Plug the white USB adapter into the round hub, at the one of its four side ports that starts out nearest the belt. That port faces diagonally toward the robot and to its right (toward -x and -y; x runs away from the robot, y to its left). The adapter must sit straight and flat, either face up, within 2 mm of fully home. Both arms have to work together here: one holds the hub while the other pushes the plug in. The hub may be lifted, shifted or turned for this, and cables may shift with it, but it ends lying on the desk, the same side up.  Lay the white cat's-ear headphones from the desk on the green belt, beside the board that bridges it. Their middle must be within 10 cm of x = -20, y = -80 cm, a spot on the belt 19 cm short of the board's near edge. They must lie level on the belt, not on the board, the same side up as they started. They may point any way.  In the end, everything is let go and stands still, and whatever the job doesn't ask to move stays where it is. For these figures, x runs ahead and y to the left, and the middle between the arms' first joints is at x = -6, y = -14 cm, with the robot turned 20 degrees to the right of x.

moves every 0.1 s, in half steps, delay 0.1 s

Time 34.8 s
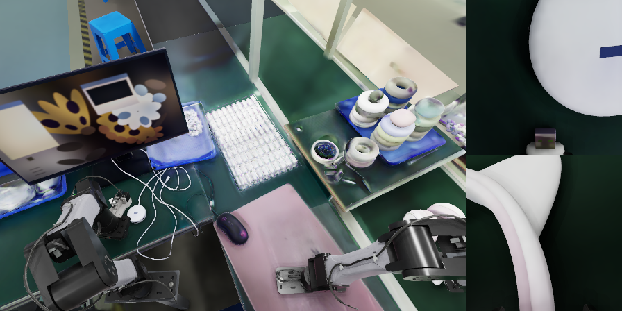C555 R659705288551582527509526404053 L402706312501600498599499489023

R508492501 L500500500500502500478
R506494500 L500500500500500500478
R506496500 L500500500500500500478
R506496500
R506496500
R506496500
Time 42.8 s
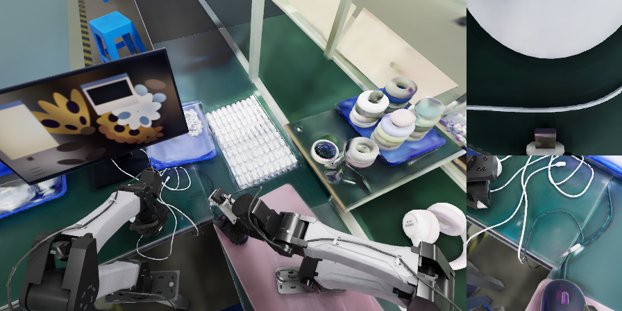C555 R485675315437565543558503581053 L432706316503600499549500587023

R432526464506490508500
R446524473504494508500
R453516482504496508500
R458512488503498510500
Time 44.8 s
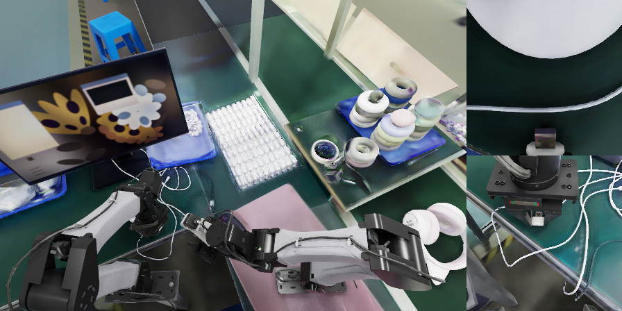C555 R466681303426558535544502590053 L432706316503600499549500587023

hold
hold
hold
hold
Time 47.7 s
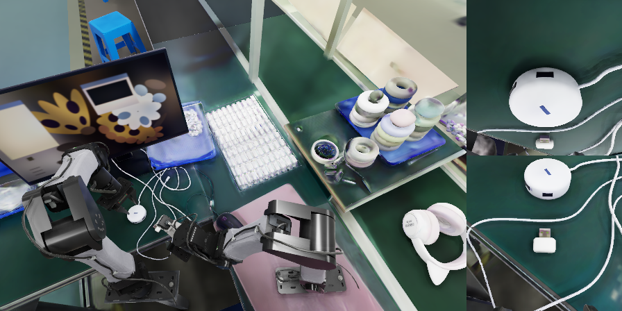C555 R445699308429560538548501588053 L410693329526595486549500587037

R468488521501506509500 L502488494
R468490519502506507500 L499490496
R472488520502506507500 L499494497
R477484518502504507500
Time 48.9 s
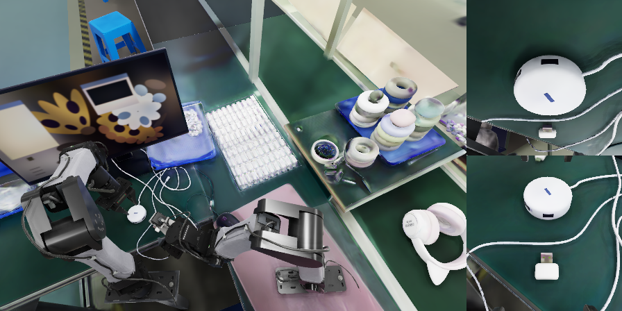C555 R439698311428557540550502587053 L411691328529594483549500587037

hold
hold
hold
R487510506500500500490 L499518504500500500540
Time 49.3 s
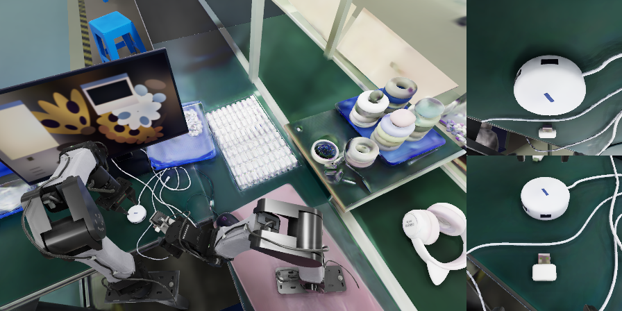C555 R439698311429557541551502586053 L411691328529594484549500587037

R474520514500498500490 L498534506500502500540
R466530520500498500495 L497546508500502500527
R466526518 L497552509504502501507
R471514509501494503500 L500544506
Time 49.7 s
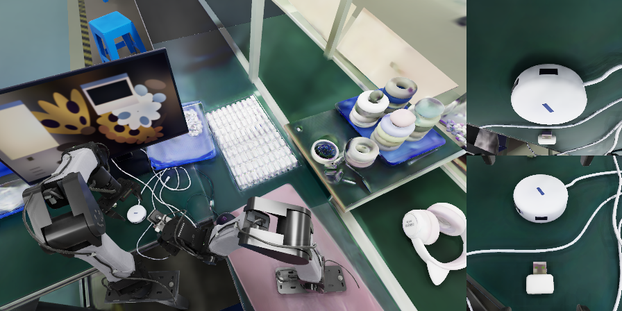C555 R436702314430558542552501585044 L410694328530594482549501587080

R474508502501492504500 L501540504
R477506499501492504500 L501538504
R480510497501492503500 L502538501
R487508495499492502500 L502532501
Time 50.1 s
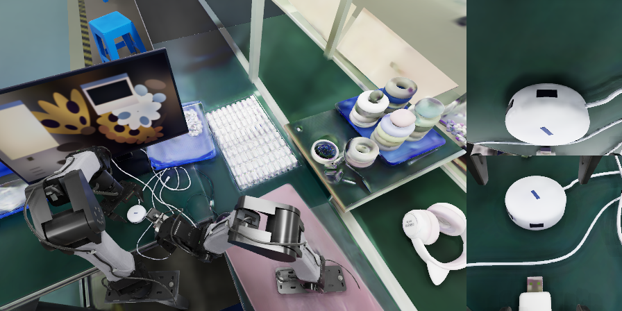C555 R433705317430557543554502584044 L410699329529594483549501587083

R489506494499492502500 L502530501
R489504494501492503500 L502530501
R488506492501492503500 L503532499
R490510492500492500500 L503532497
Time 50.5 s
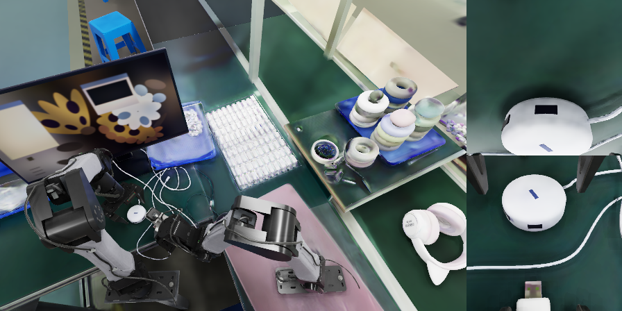C555 R432706318430557543554502584044 L410701329529594483549500587083

R491506490500490500500 L503528499
R491502490500490500500 L503522499
R492500491499490502500 L503518499
R492500491500492500500 L503516497
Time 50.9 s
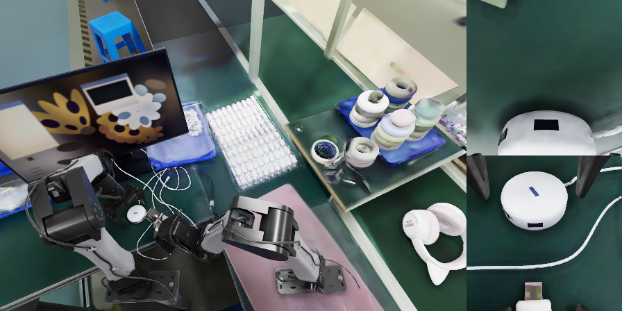C555 R432707318430557543554502584044 L410704329529594483549500587083

R493502489500492500500 L504514495
R493502489500492500500 L503510497
R495502490500492500500 L501506503
R496502492500494500500 L501502503
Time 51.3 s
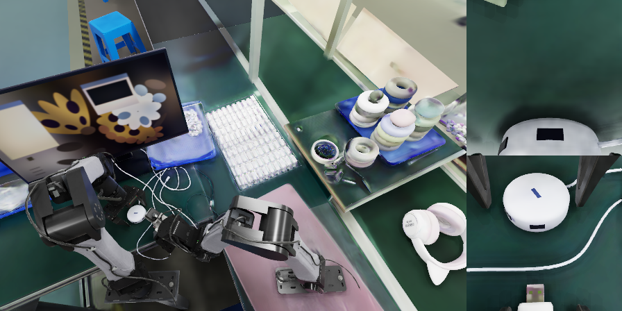C555 R431707317430557542553502585044 L410705328529594483550500587083

R497500495
hold
hold
hold
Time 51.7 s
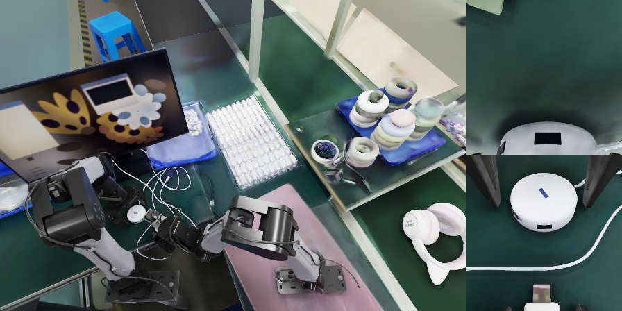C555 R431707317429557541551502586044 L410706329529594484550500587083

hold
R503502499500500500460 L500500500498500499460
R503502499500500500460 L501500498498500499460
R503502499500500500477 L501500498498500499460
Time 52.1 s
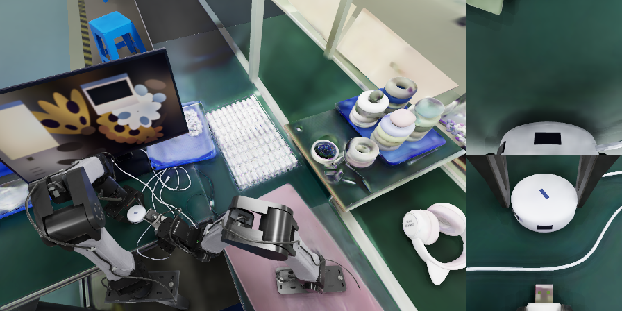C555 R431707317428557541551502586023 L410706329529594484550500587063

R503502499501500498478 L499500497498500499460
R503502499501500498478 L500498500498500499460
R504502501501500498478 L500498500500500500460
R504502501
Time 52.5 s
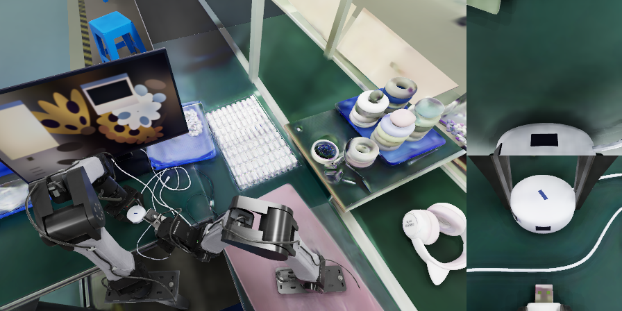C555 R430707317428557541551502586023 L410706329529594484550500587061

R504502501
R503504499
R503504499
R503502499
R504504501
R504502501
R503504499
R503502499
hold
R502504501
R503504499
hold
R497494501
R495486503
R481484506
R470484509
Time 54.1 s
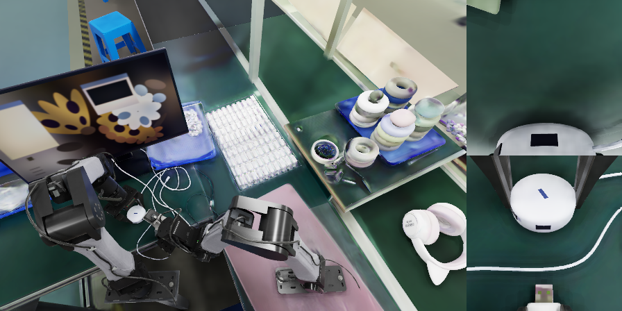C555 R431707317429557541550502586023 L410706329529594484550500587061

R466480507
R468490508
R476502509
R475506511
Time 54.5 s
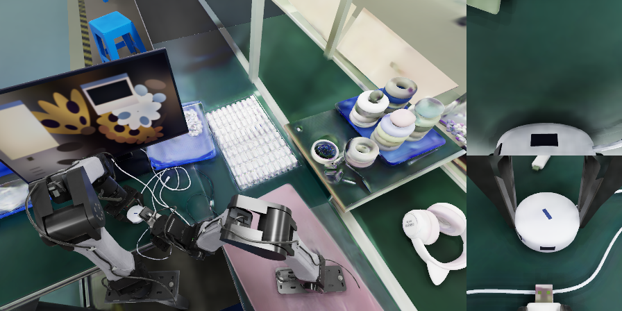C555 R427705318428556541550502586023 L410706329529594484550500587061

R478502509
R479498512
R480496514
R479496518
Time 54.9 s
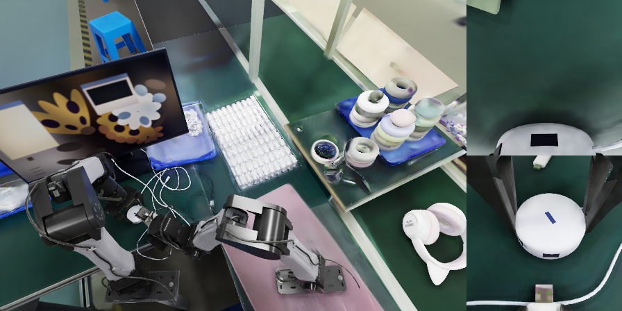C555 R425706318428557541550502586023 L410706329529594484550500587061

R482496515
R485496512
R489496507
R490496505
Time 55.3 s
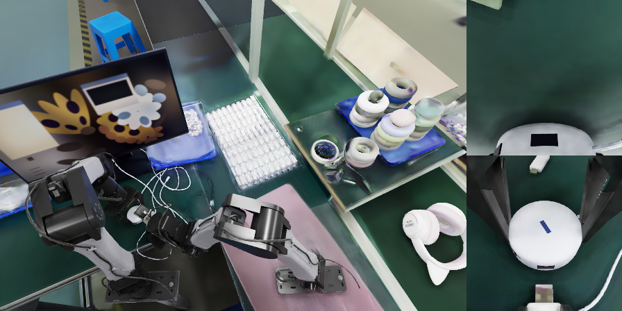C555 R423706320429557541551501586023 L411706328529594483550500587061

R490496505
R490496505
R492496504
R497498503
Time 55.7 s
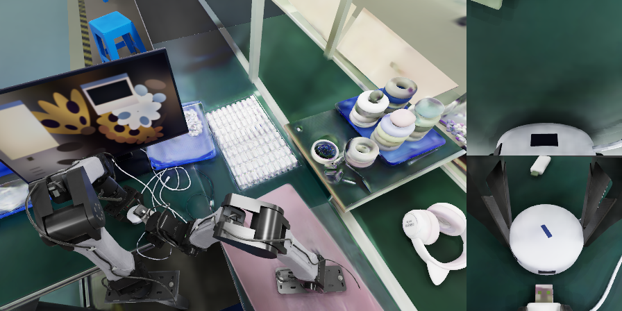C555 R422706320429557541551502586023 L411706328529594483550500587061

hold
hold
hold
hold
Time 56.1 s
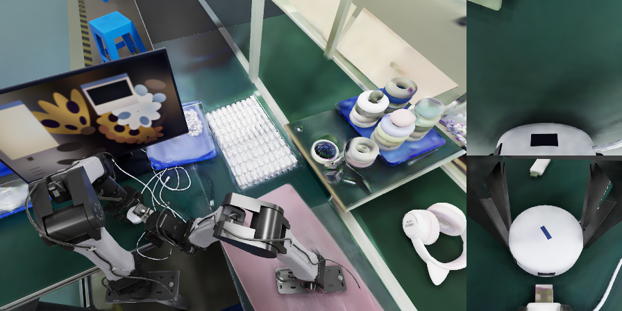C555 R422706321429557541550502586023 L411706328529594484550500587061

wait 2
R497498501
R496496505
R496496507
R496498507
R494500504
R494502504
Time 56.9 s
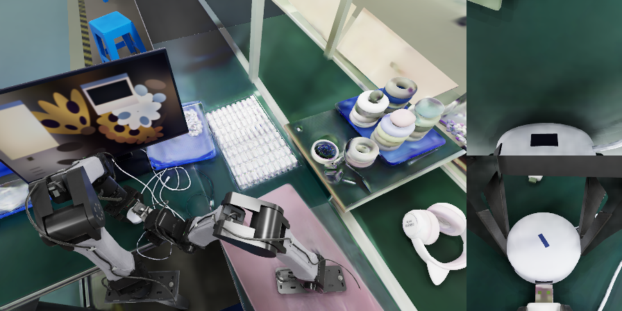C555 R421705322428557541551502586023 L411706328529594484550500587061

R492502504
R490500505
R494498504
R497498503
